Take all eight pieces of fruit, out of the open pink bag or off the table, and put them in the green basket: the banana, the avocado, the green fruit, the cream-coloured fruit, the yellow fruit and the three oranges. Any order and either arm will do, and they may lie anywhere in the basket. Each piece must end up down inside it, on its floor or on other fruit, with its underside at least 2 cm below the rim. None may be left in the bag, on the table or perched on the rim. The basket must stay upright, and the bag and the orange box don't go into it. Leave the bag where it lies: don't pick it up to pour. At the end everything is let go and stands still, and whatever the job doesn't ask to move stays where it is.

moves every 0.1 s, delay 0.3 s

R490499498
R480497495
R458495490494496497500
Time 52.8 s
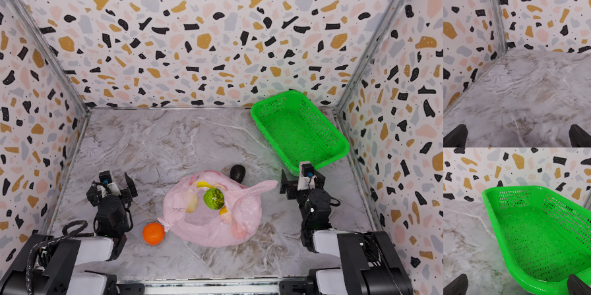C556 R564692362498517598600496503094 L409696354461517591592506538094

R445492486489494494500
R436491484480491490500
R434497485472489485500
R439510482464488480500
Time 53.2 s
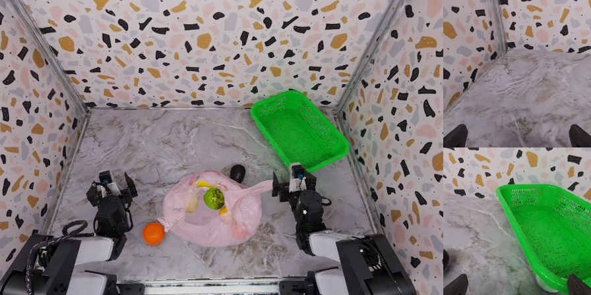C556 R550691359489521597599493512094 L409696354461517591592506538094

R444522477460486476500
R449530473458484474500
R451531470457483474500
R449527468458481475500
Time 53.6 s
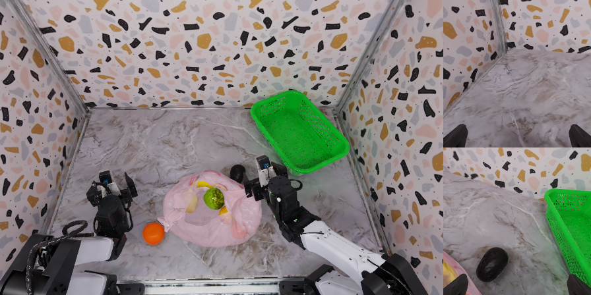C556 R523683357475543587593486534094 L409696354461517591592506538094

R446522466459479476500
R443521464460478477500
R442522461460478477500
R450524461464481479500
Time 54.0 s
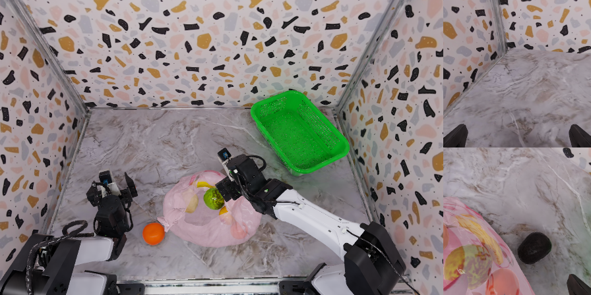C556 R501688354475577559580482558094 L409696354461517591592506538094

R458523462468483481500
R475522465475488484500
R484518471481491487500
R496516476486494490500
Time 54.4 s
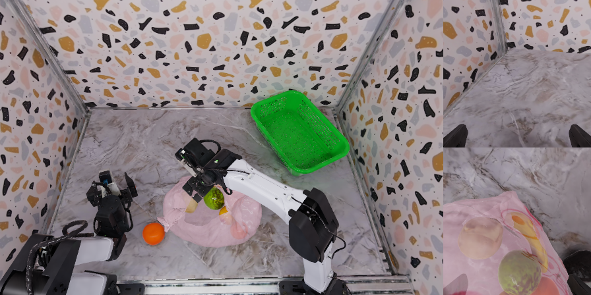C556 R480693350480593530565490575094 L409696354461517591592506538094

R499514482491497493500
R502510487494498495500
R502506490496499497500
R501505492496499498500
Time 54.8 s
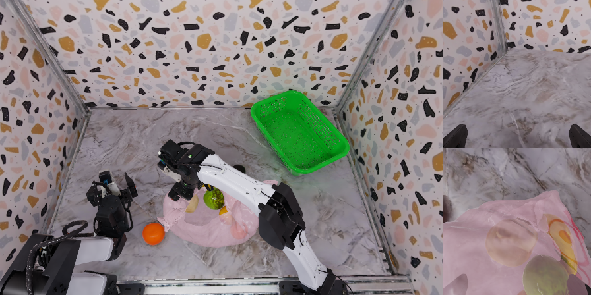C556 R472698344487598514558496582094 L409696354461517591592506538094

R501504493496499498500
R502504493496499498500
R502504493497499498500
R501503494497499498500
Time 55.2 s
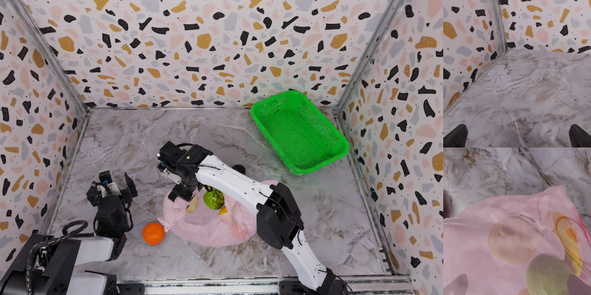C556 R472699343488599512557497582094 L409696354461517591592506538094

R500502496
R500501498
hold
hold
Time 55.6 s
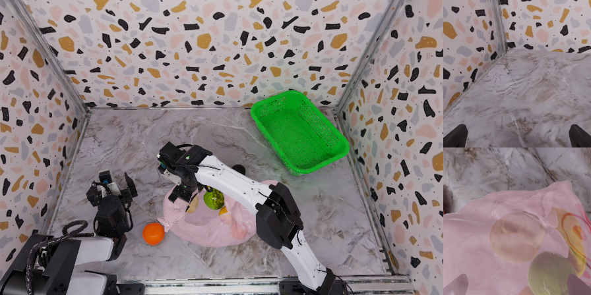C556 R472700342490599510557498582094 L409696354461517591592506538094

R499498501
R499498501
hold
hold
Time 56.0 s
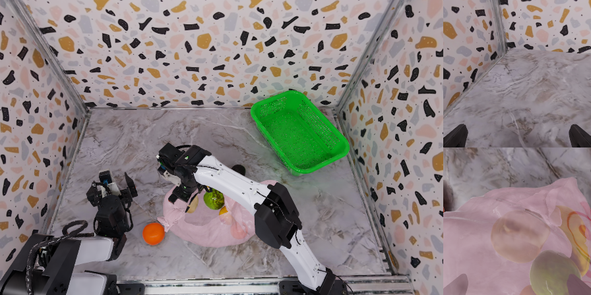C556 R473701341491599508556498583094 L409696354461517591592506538094

hold
R498511502
R497521503
R494537504
R494551505
R493550506
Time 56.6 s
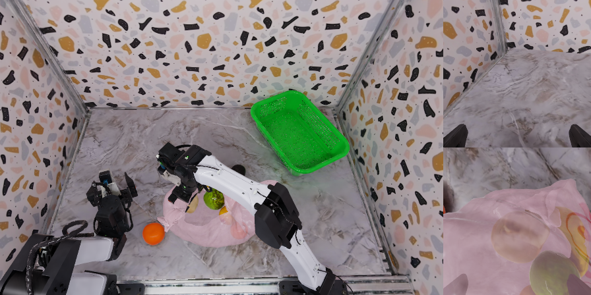C556 R472701342490599509556498583094 L409696354461517591592506538094

R492543506
R492529506502500502500
R493521505502500503500
R495515504
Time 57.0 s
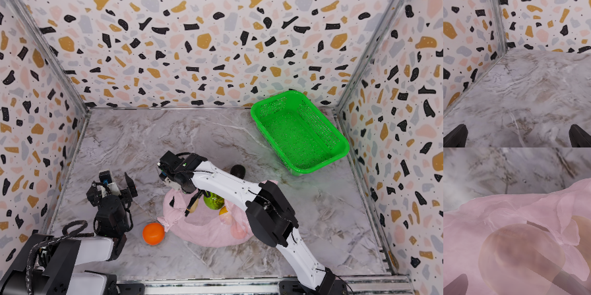C556 R472714342492599507556498583094 L409696354461517591592506538094

R498512502
R500510500
R501509499
R502509499500501499460
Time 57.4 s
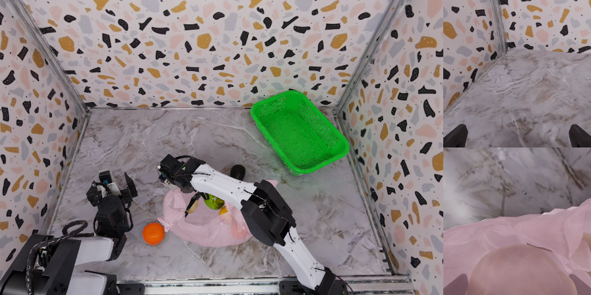C556 R469719344490599509556498583094 L409696354461517591592506538094

R502508499500501499460
R502507499500501499460
R502506499500501499460
R502505499500500499460
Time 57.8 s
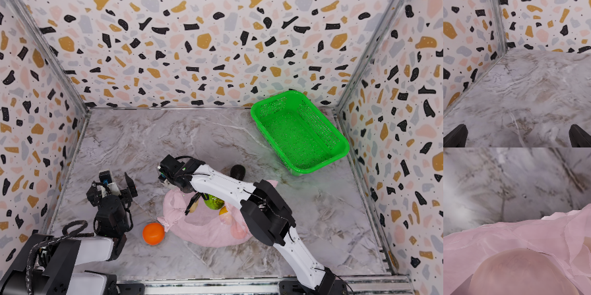C556 R469719344489599509556498583071 L409696354461517591592506538094

R502505499500500499460
R502505499
R502504499
R502505499
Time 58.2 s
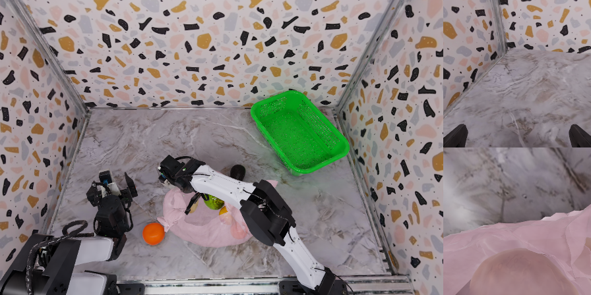C556 R469720344489599509556498583067 L409696354461517591592506538094

R502505499
R502505499
R502504499
R502505499
R502505499
R503489501
R505473503
R512452510501502500490
R518433518502503502490
R533424528505505504490
R548417536506507505490
R561418541508508507490
R563420543510508508490
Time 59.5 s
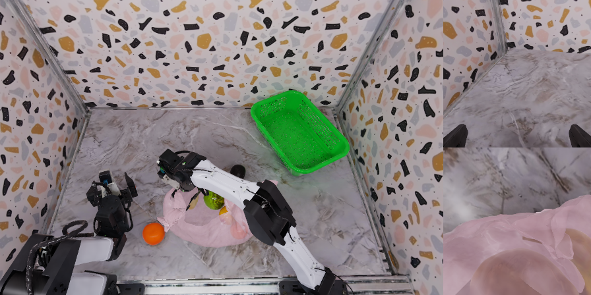C556 R470711346489599509557498582067 L409696354461517591592506538094

R566431542511507509490
R567442541511507509490
R568453541511507509490
R568460544512507510490
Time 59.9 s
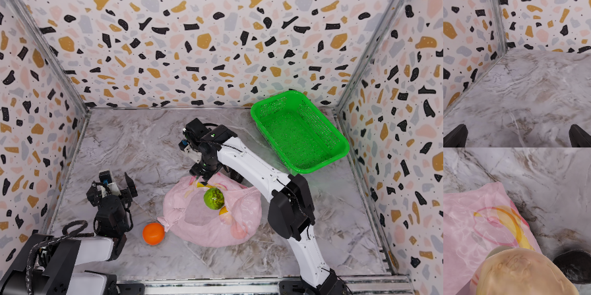C556 R491690363485597519567496574067 L409696354461517591592506538094

R566465547514507511490
R565467549515507512490
R563471551517507512490
R562474553518507513490
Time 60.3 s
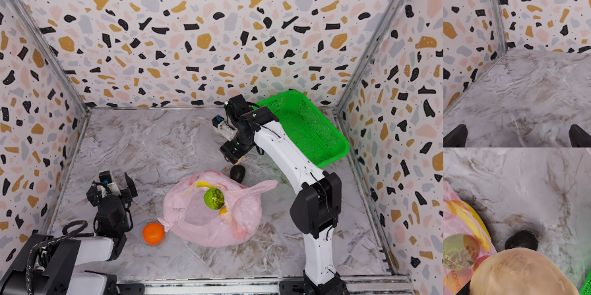C556 R515683377482595527575496565067 L409696354461517591592506538094

R560482554518506512490
R558488558519506512490
R551504561518506511490
R546521564515505510490
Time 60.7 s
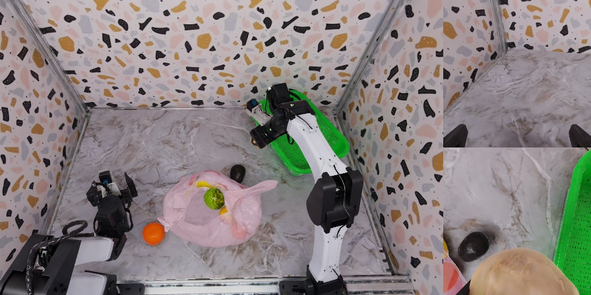C556 R536681391478590537583498556067 L409696354461517591592506538094

R535536565514505509490
R526541566514505509490
R513536566516505508490
R503530566517505507490
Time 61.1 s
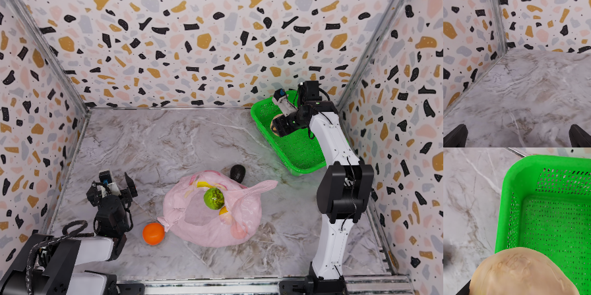C556 R554688407474583549588500547067 L409696354461517591592506538094

R497517561517505506490
R494507555516504505490
R494496545514503504490
R492491538512502503490
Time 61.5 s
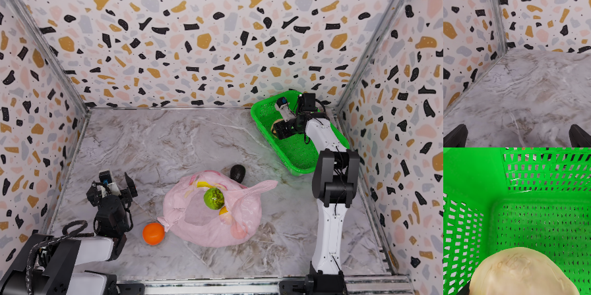C556 R559711422472580553590503543067 L409696354461517591592506538094

R492496527508501502490
R493498521505501502490
R496498514504501502490
R498498509
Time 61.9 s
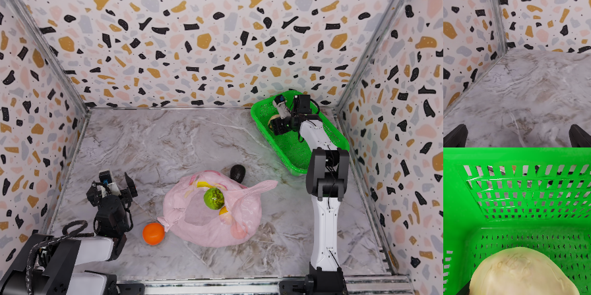C556 R558716434471574561591502541067 L409696354461517591592506538094

R499498505501501501519
R499497505501501501519
R499497505502501501517
R499494505
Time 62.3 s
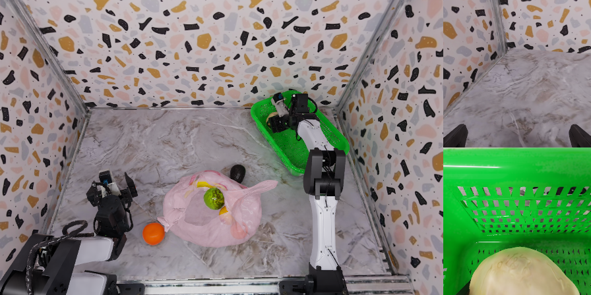C556 R557716437471572563591501540068 L409696354461517591592506538094

R499490506
R499490506503500500500
R500490505
R500493504
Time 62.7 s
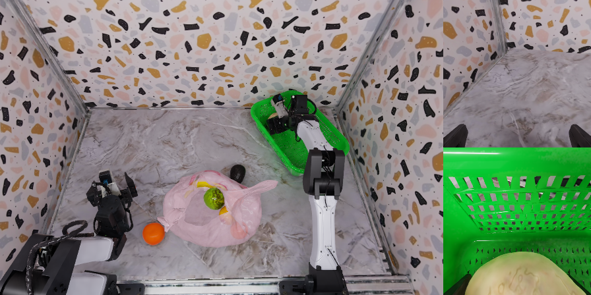C556 R557718436471573562592502540085 L409696354461517591592506538094

hold
hold
hold
R502491496
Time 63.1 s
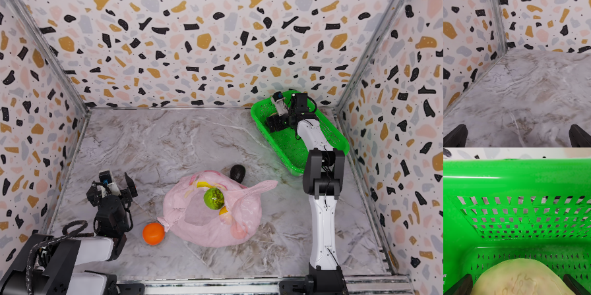C556 R557716438471571564592501540085 L409696354461517591592506538094

R503482493
R504460484498499499500
R505439475497498498500
R502416464495497496500
R498401458496496495500
R489403449494495493500
R480417438490494492500
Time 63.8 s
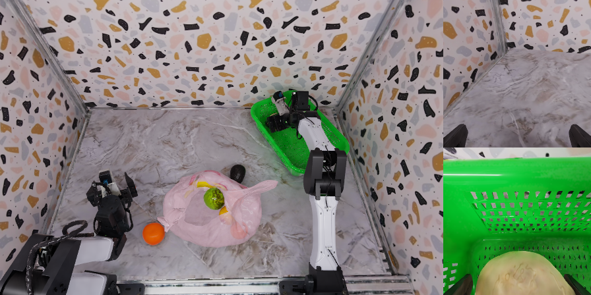C556 R556711434471574560591503540085 L409696354461517591592506538094

R467443425486493491500
R461463417483493490500
R458482413481493489506
R458492415482494488506
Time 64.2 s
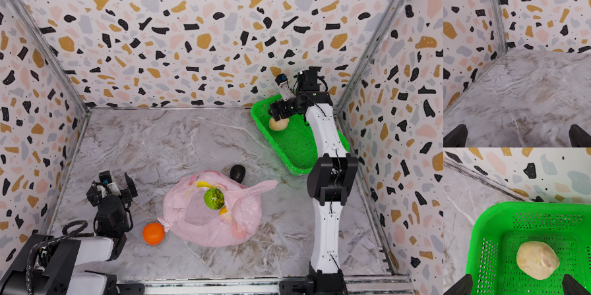C556 R550679422472577557589499546085 L409696354461517591592506538094

R459505418483495488505
R461512420483496488500
R462516424485497489500
R464516428487497489500
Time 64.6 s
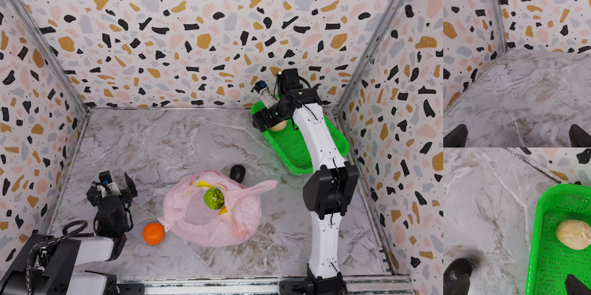C556 R534675401474586543584498555091 L409696354461517591592506538094

R465519429488498489500
R465519430489498490500
R467521432490499491500
R469521434491500491500
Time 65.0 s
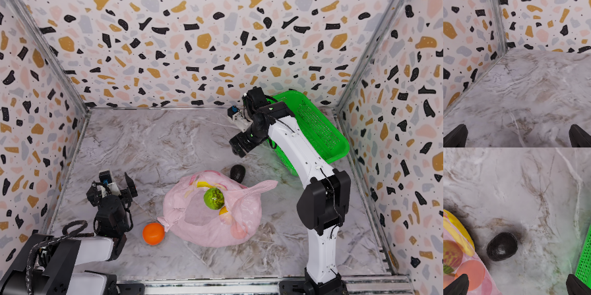C556 R516683379480594527578498562092 L409696354461517591592506538094

R476518444493502493500
R481515453495503494500
R489511466498504496500
R494509475499504497500
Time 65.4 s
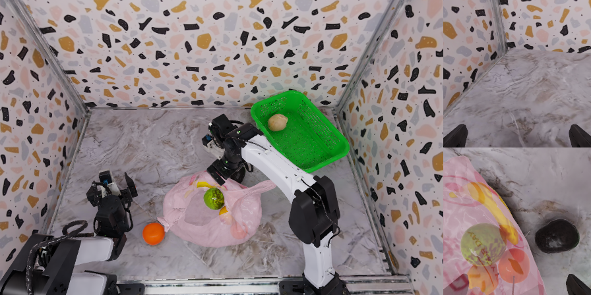C556 R498694355488598513573500569092 L409696354461517591592506538094

R500507484500504498500
R503505490501503498500
R506501494501502498500
R508497495
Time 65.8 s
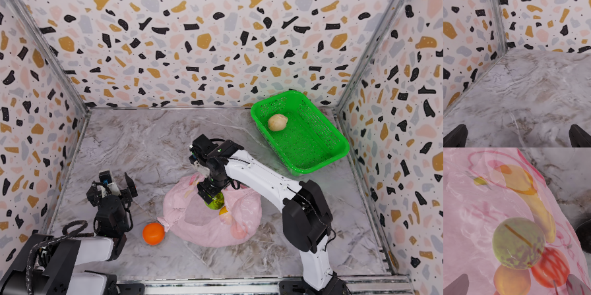C556 R493700346491599510573500568092 L409696354461517591592506538094

R509496496
R510496495
R510496495
R510496495
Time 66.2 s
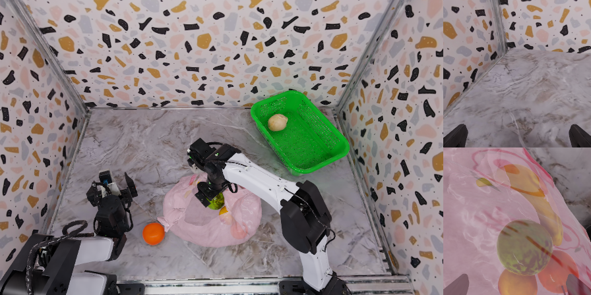C556 R491701345490599511574500567092 L409696354461517591592506538094

R509495495
R507494496
R505496497
R504499497
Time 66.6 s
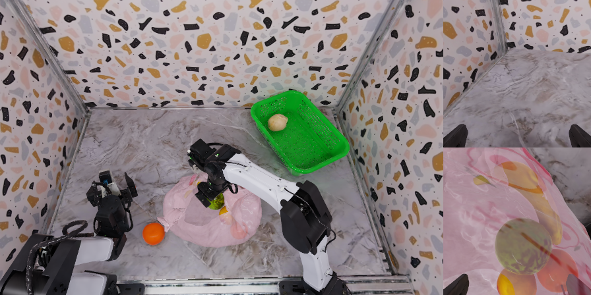C556 R492702345492599511574499567092 L409696354461517591592506538094

R503501498
R502502499
hold
hold
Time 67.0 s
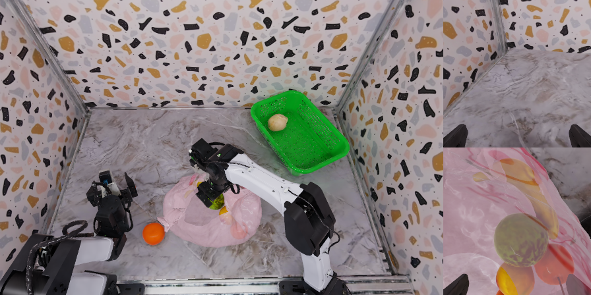C556 R494700344492599511574498567092 L409696354461517591592506538094

hold
R498511502500506501500
R497522503500511501500
R495536505501517501500
R491545509502521501500
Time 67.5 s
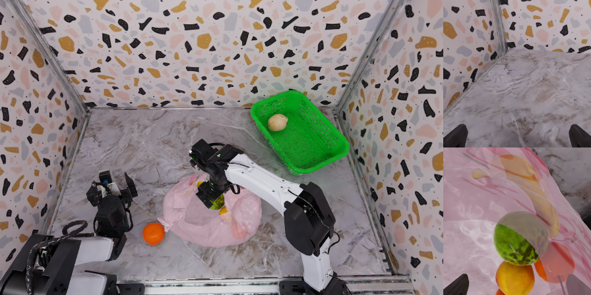C556 R494700344493599511575498566092 L409696354461517591592506538094

R489544511502516501500
R488543512502511501500
R490536510501506501500
R492529509501503501500
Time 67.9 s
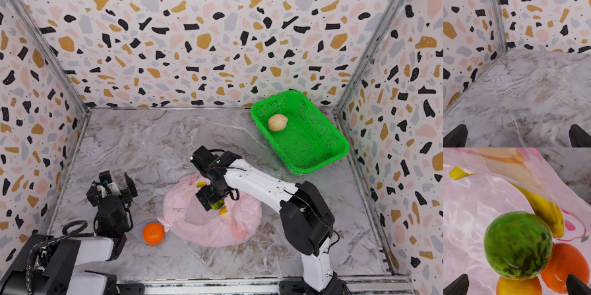C556 R495709344495599511584498555092 L409696354461517591592506538094

R493521507
R495517505
R497514503
R498514502
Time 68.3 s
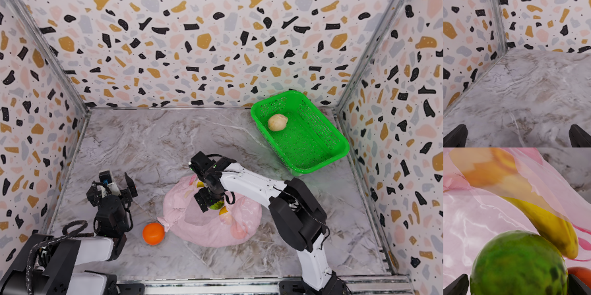C556 R493717346495599512587498549092 L409696354461517591592506538094

R498514502
R498513502
R499511501500500499460
R499507501500500500460
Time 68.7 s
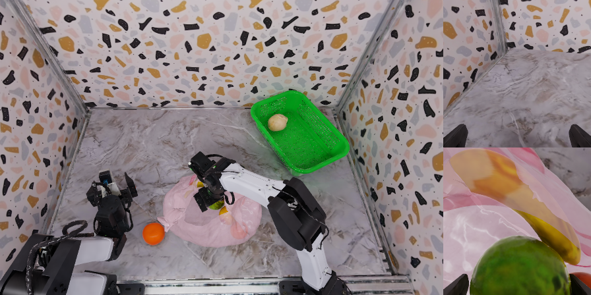C556 R493717346494599513587499549092 L409696354461517591592506538094

R499502501501500500460
R499501501500500500460
R499501500500500500460
R499501500500500500460
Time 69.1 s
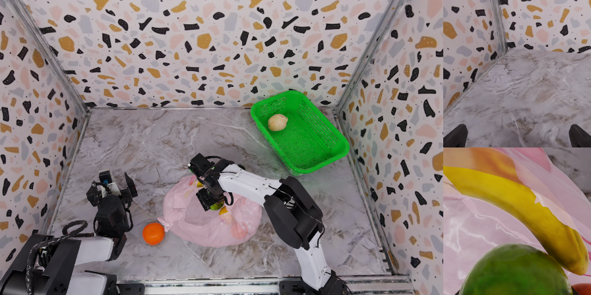C556 R493720346495599512587498549068 L409696354461517591592506538094

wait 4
R501490501
R503481502
R509459507501500501490
R514438511502501501490
R525421519504502502490
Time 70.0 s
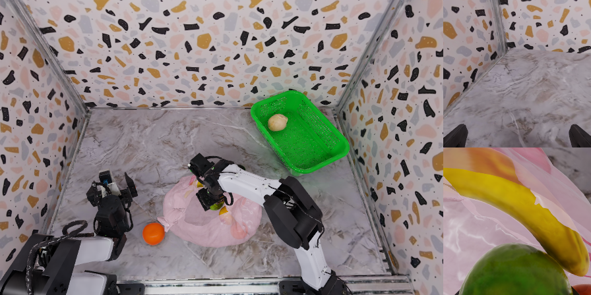C556 R493720347496599513587498548068 L409696354461517591592506538094

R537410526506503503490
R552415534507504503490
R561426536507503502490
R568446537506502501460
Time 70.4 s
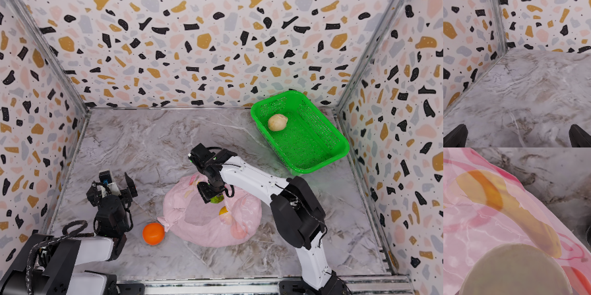C556 R494708351495599514588498547068 L409696354461517591592506538094

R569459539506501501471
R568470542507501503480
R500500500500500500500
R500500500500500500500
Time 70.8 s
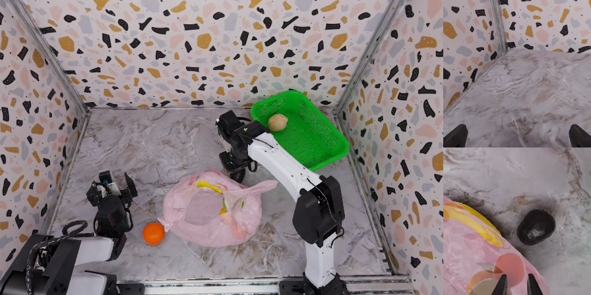C556 R512690367493597522592498539010 L409696354461517591592506538094

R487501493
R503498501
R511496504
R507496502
